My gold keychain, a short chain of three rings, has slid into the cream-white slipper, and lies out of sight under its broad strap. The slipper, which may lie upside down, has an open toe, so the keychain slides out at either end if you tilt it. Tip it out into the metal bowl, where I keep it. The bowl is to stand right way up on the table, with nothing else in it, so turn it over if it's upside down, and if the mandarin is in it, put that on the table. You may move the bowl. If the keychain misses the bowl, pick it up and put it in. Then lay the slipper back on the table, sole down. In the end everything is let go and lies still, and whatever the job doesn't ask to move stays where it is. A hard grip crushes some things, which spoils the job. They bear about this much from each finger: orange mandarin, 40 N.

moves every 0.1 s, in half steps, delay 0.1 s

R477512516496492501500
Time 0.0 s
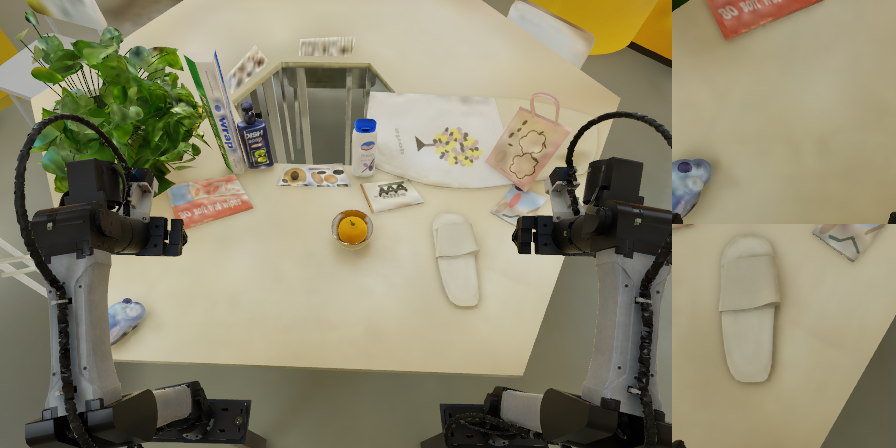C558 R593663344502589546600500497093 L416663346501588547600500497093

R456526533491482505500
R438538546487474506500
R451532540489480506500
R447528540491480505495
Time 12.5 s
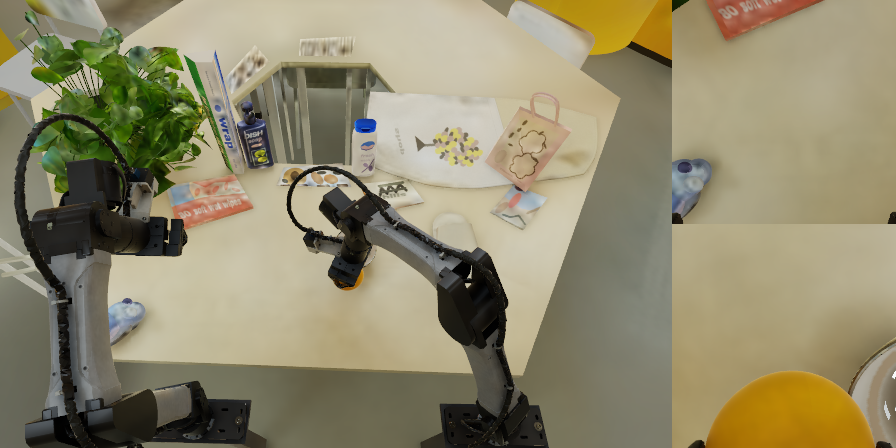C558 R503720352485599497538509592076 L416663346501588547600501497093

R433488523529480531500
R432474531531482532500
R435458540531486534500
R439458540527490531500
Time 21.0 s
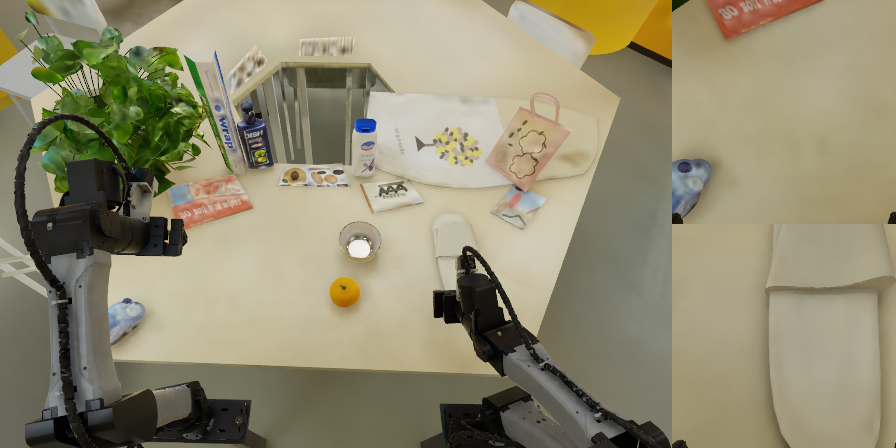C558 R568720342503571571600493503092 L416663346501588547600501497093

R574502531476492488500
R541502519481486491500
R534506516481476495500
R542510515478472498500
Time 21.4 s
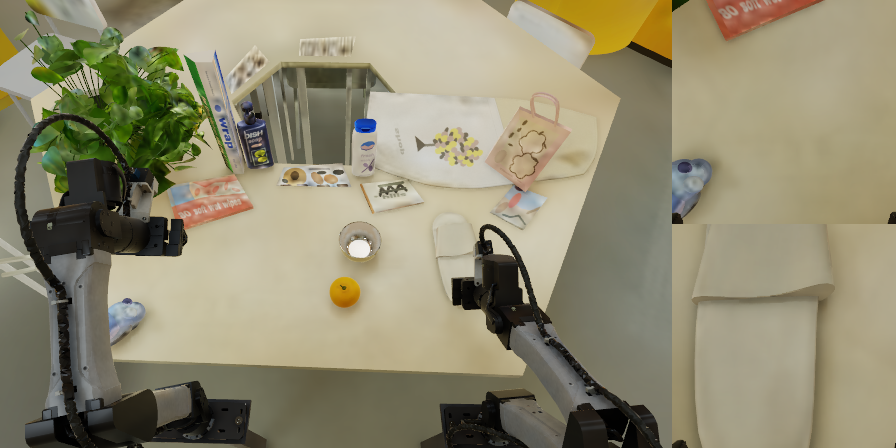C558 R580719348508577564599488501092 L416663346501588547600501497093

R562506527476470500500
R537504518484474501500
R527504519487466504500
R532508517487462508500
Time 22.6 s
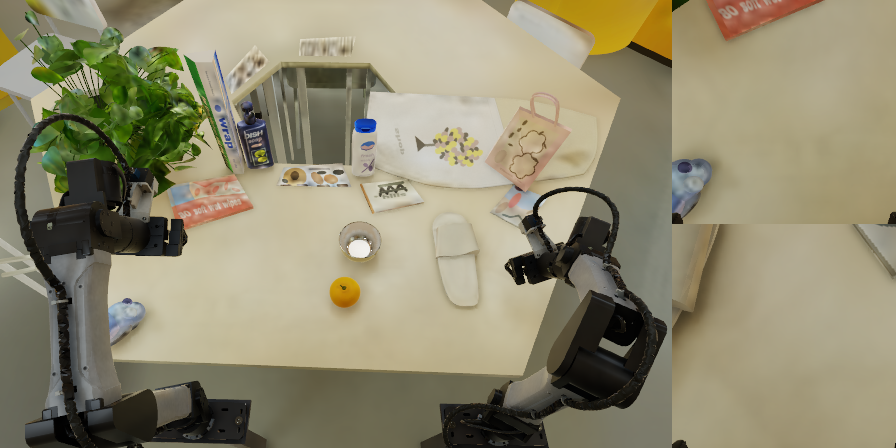C558 R612720361489585551595494530092 L416663346501588547600501497093

R507508505507474517500
R512508504506480515500
R502506502506482515500
R496504501506482513500
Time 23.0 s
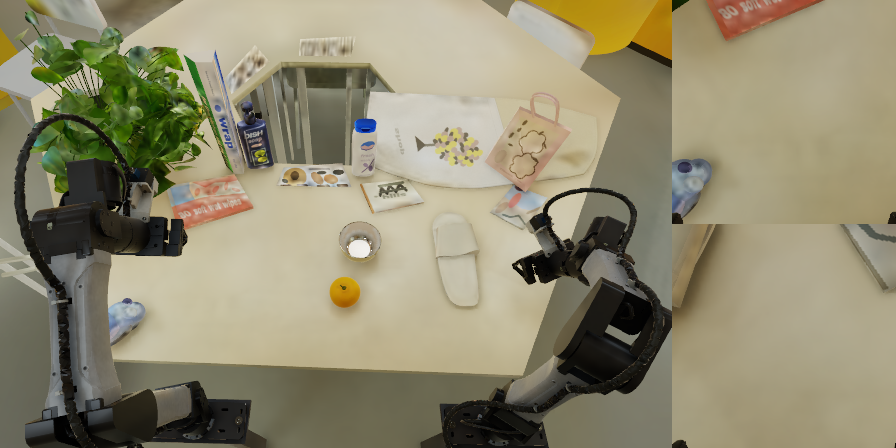C558 R617721363482583552592496538092 L416663346501588547600501497093

R494504501504484513500
R496506499504486513500
R496506499504488515500
R496508499504490515500
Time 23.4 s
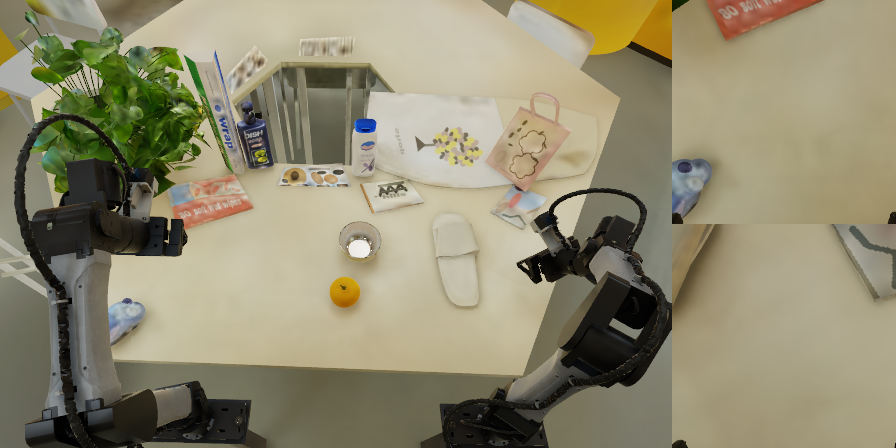C558 R619721364478582553590496543092 L416663346501588547600501497093

R490506496502492514500
R485506495500492512500
R481504495500494512500
R481504495500494512500
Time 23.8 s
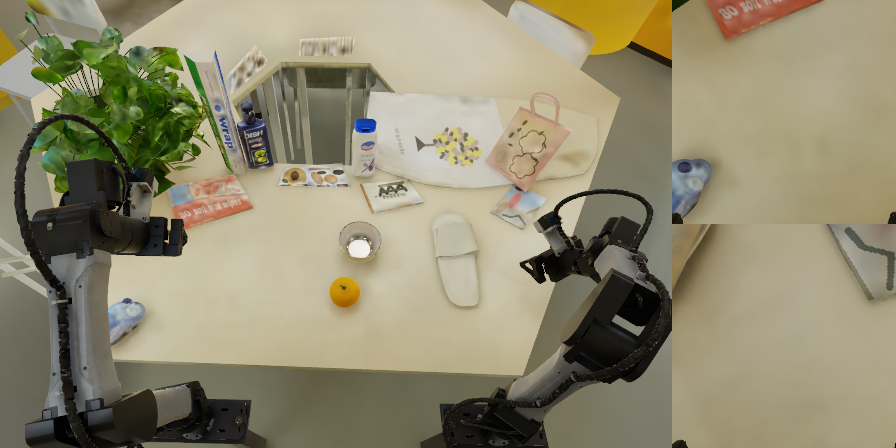C558 R621721365477581554589496545092 L416663346501588547600501497093

R481506495500496512500
R481506495500496512500
R485506495498496510500
R489506494499498508500
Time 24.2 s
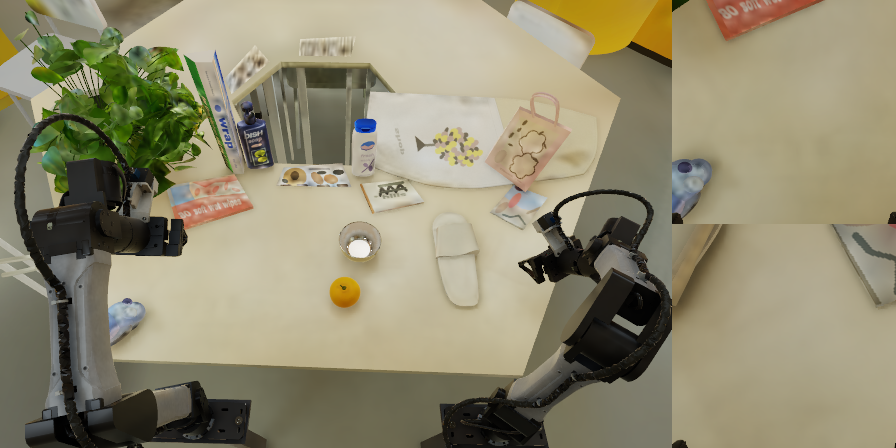C558 R619721365474580553589499546092 L416663346501588547600501497093

R495504495
hold
hold
hold
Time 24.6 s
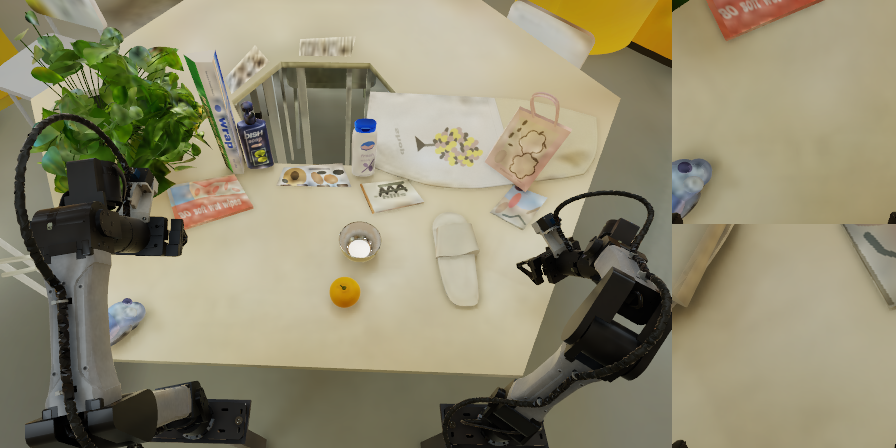C558 R619721364471580553588501547092 L416663346501588547600501497093

hold
R474500486495508495500
R448500473489514492500
R435498463486520489500
R433486466488526484500
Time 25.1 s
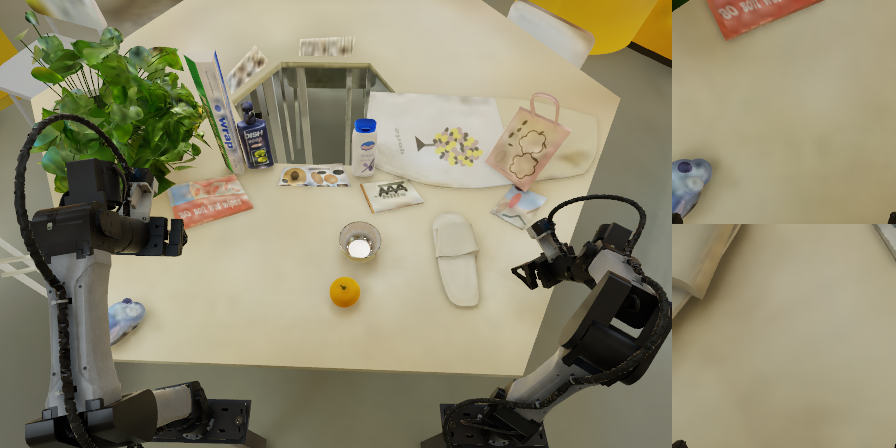C558 R613723360471582550589504545092 L416663346501588547600501497093

R442484468491532482500
R451492464493534483500
R454494462494536485500
R454496460498538486500
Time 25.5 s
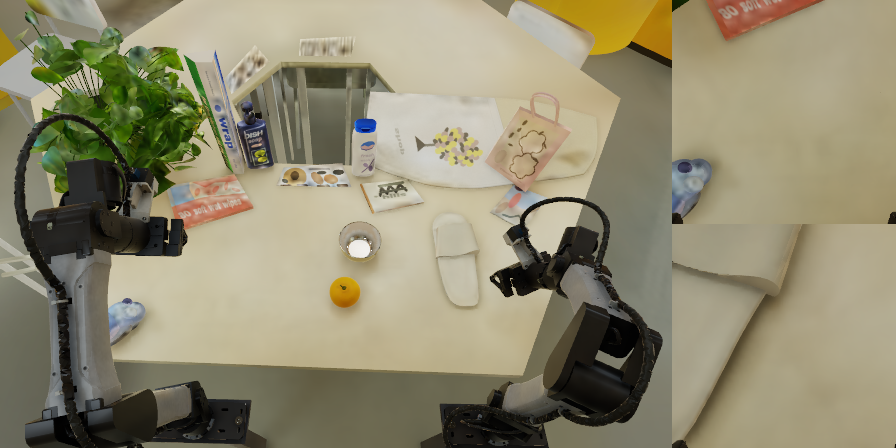C558 R600722354480586547593501537092 L416663346501588547600501497093

R456496462502538486500
R456494462508538489500
R460492463512540492500
R463492465513538494500
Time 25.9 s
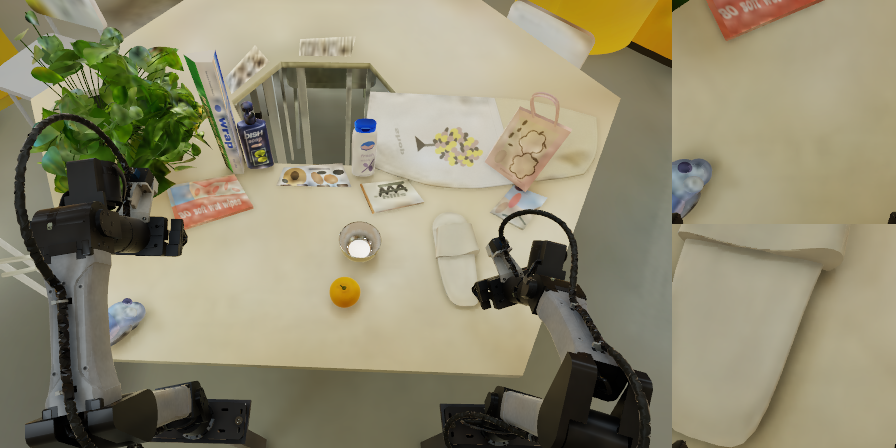C558 R588722345488587548596498527092 L416663346501588547600501497093

R483490483513532494500
R489490490512530498500
R493492493514526500500
R488492490514522500500
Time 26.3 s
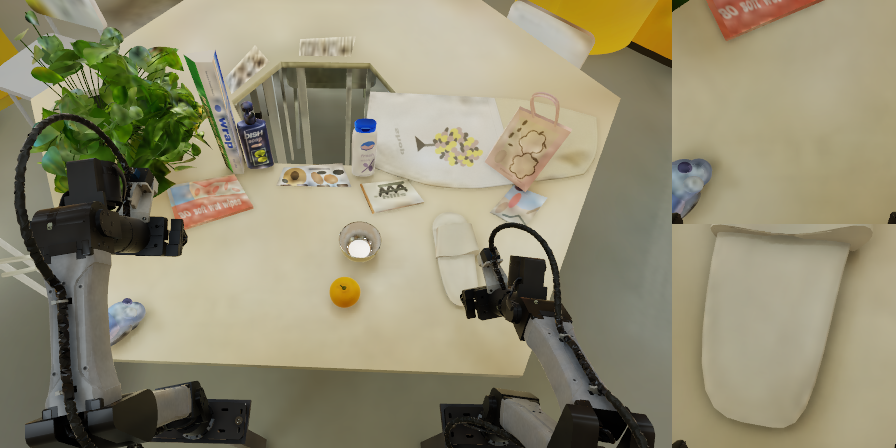C558 R582722340493585552599498517092 L416663346501588547600501497093

R489490492514520500500
R492490497514518498500
R496492499512516498500
R498492500512516498500
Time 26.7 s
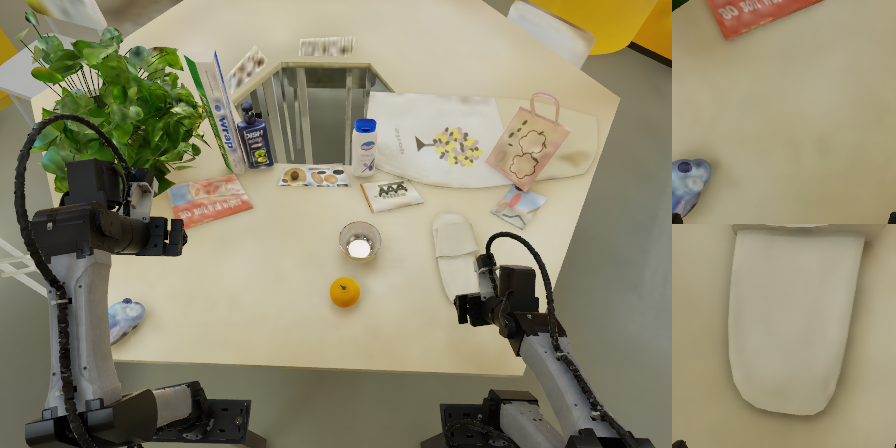C558 R578721337493583555599500512092 L416663346501588547600501497093

R500490502512514498500
R498492502512514498500
R500492502512514498500
R503492505511512498500
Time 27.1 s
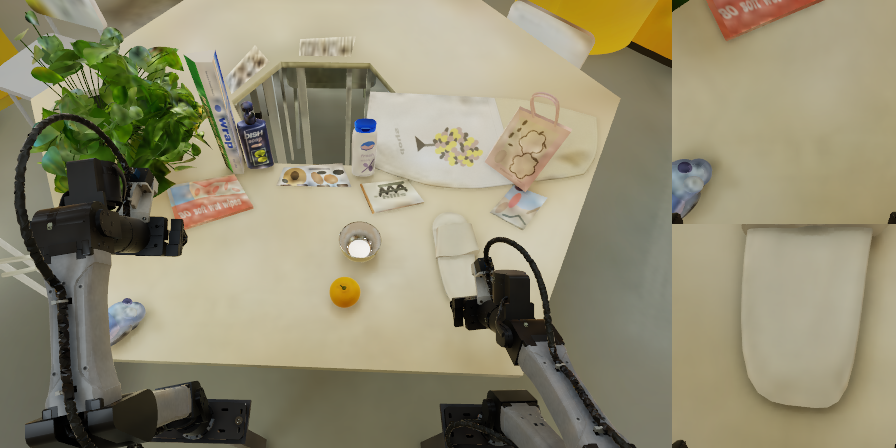C558 R575721336493582557600501510092 L416663346501588547600501497093

R511492508511512496500
R512492510509510495500
R511492510509508495500
R511492510509508495500
